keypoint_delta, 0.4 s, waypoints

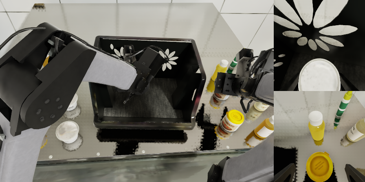R 350 481 454, 10 67 74, 99 0 -14, 87. L -7 516 494, -18 65 74, 97 2 22, 64. Camera 556, 4 76 64, 100 -5 0

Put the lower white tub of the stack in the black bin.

R499520503506495504497494505 L503500507465498492546502511
